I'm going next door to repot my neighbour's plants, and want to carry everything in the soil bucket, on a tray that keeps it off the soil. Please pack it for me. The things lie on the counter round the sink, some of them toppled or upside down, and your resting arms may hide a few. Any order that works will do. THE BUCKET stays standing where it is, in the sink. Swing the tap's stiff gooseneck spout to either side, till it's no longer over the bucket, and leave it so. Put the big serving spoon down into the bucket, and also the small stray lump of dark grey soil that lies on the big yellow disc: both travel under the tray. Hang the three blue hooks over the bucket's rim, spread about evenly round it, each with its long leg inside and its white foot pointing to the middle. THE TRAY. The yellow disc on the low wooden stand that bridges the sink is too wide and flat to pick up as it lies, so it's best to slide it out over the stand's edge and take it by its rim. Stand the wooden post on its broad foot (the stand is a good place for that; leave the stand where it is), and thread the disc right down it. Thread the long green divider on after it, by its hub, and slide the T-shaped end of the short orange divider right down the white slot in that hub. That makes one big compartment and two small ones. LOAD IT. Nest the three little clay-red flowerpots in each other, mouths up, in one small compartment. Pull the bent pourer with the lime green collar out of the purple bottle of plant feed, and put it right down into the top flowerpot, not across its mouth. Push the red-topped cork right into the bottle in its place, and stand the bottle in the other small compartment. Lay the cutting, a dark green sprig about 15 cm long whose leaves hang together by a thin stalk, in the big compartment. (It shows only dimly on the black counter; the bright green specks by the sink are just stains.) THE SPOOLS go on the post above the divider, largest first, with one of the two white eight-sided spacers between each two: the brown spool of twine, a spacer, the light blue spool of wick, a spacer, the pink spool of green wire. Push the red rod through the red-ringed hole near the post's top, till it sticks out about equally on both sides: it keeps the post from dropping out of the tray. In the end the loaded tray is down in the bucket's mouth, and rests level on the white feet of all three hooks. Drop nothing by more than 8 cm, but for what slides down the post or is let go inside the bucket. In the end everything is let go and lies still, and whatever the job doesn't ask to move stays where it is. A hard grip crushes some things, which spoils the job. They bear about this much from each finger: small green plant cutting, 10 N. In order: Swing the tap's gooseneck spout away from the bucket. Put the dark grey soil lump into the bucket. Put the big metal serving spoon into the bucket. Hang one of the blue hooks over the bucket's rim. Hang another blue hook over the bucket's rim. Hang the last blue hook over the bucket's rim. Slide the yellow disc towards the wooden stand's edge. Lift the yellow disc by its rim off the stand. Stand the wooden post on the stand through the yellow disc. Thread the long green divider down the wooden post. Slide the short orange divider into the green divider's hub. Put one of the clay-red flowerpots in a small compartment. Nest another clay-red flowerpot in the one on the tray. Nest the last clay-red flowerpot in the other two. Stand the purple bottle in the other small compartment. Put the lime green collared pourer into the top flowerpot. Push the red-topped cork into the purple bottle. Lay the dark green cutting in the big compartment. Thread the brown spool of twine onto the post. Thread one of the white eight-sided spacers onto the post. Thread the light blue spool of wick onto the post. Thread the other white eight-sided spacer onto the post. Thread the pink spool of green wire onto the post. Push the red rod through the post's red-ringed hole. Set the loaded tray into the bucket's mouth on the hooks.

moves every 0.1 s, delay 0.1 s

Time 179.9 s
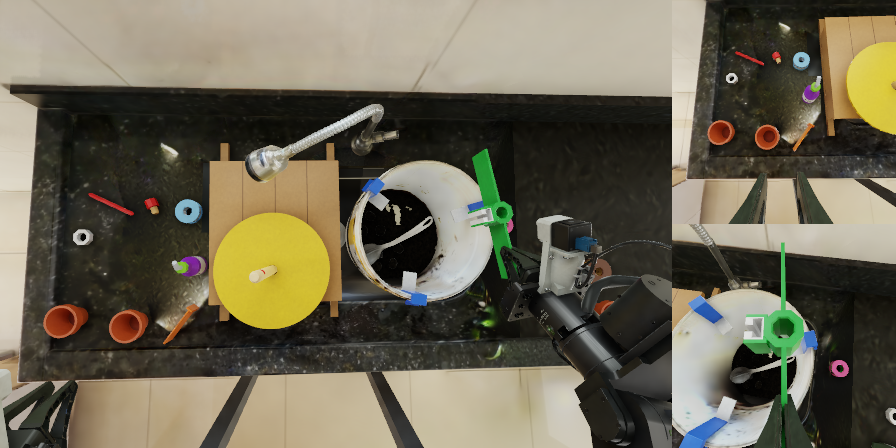C584 R568615251483573566597501524004 L420609208500583556600500501025

R463483486503486500497
R460484485502485500497
R452479485503482501497
R462478488504486501497
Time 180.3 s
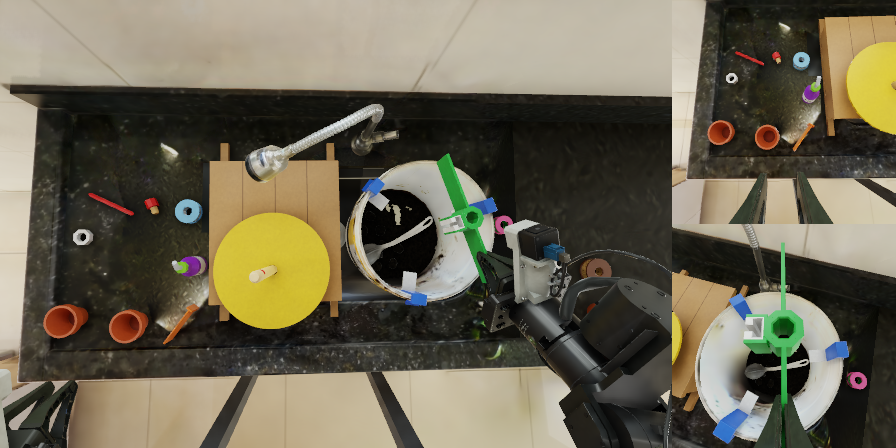C584 R557614248474574562593501538004 L420609208500583556600500501025

R462475489505486501497
R460473488505485501497
R452472486505482501497
R463474488506486501497
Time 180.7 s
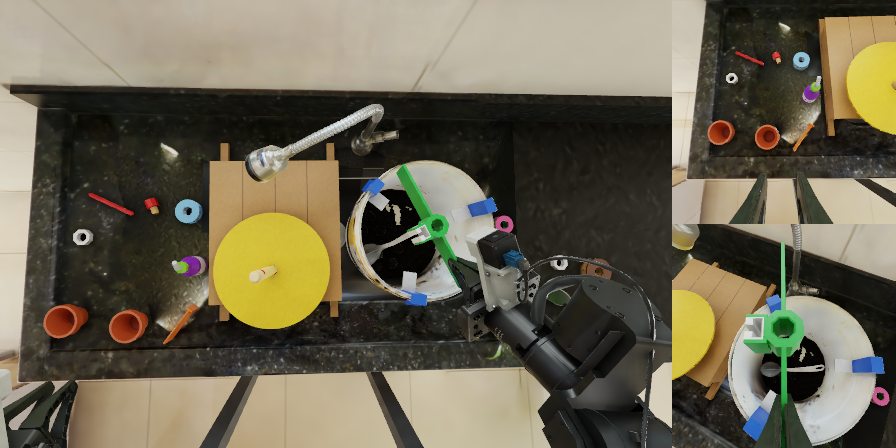C584 R545612246465574557586502550004 L420609208500583556600500501025

R463476489505486501497
R460479489503485501497
R453480489502482501497
R451480488502481502497
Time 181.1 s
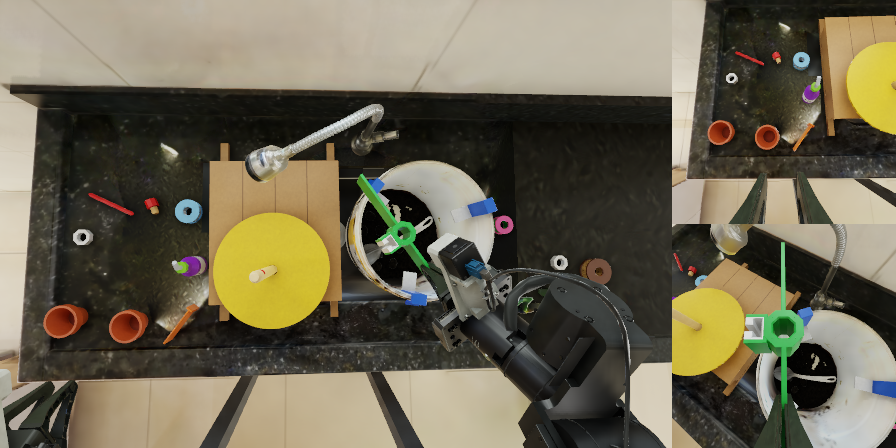C584 R534607244457573553578501562004 L420609208500583556600500501025

R452483488501481502497
R453482486501482502497
R466485489501487502497
R467482488501486502497
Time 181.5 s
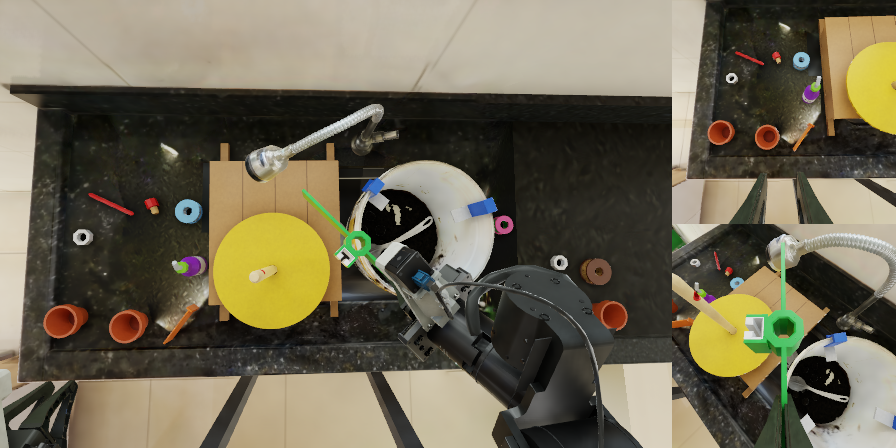C584 R520603242448573545566501575004 L420609208500583556600500501025

R465481486501485501497
R457478484501482502497
R466482486501486502497
R467481487501486502497
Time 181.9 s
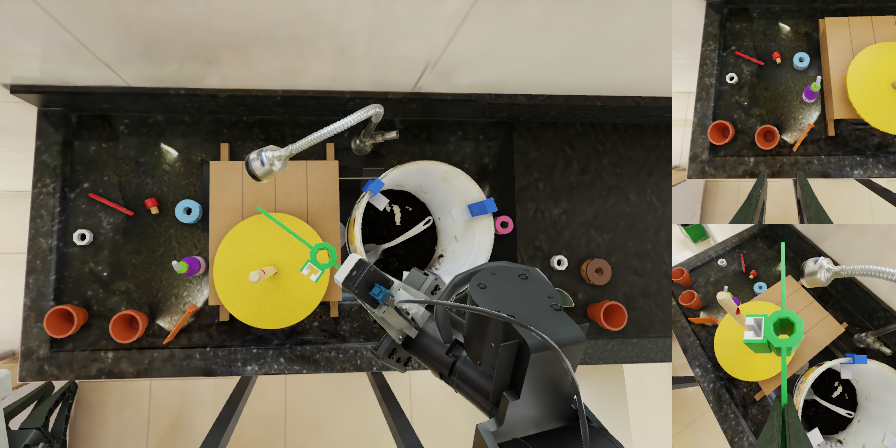C584 R510598240443573537555501583004 L420609208500583556600500501025

R468482487501486502497
R465480487501485502497
R469482487501486502497
R477486490501490502497
